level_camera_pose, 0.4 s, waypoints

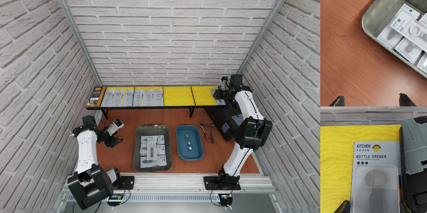R 421 663 637, -6 78 62, 100 4 5, 60. L -247 724 347, 45 81 37, 64 -1 -77, 59. Camera 886, 1 78 63, 100 -1 0
R605666409494578562600504505060 L438681337545581537564499423059

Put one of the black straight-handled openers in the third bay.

R604657405497579562600503502059 L438681337545581537564499424059
